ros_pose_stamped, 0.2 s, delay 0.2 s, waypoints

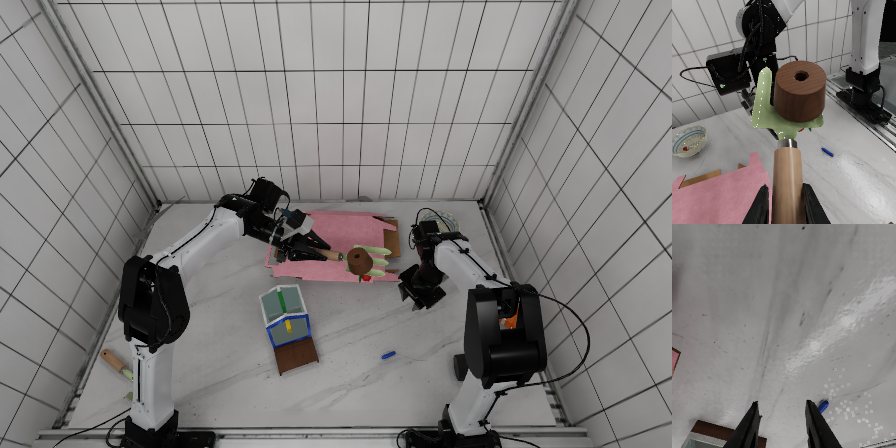R 313 -248 84, 1 17 -99, -79 -60 -11, 31. L 349 -26 249, -27 -93 -25, -95 30 -12, 23. Camera -130 -64 898, 66 1 -75, 0 -100 -1
right_pose: {position: {x: 0.3126, y: -0.2478, z: 0.0839}, orientation: {x: -0.894, y: 0.440, z: 0.031, w: 0.080}}
right_gripper: {position: 0.0310}
left_pose: {position: {x: 0.3494, y: -0.0260, z: 0.2488}, orientation: {x: 0.436, y: -0.658, z: 0.399, w: 0.467}}
left_gripper: {position: 0.0226}

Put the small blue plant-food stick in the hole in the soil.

right_pose: {position: {x: 0.2559, y: -0.2265, z: 0.0730}, orientation: {x: -0.852, y: 0.508, z: 0.097, w: 0.084}}
right_gripper: {position: 0.0319}
left_pose: {position: {x: 0.3493, y: -0.0258, z: 0.2488}, orientation: {x: 0.438, y: -0.657, z: 0.400, w: 0.466}}
left_gripper: {position: 0.0000}
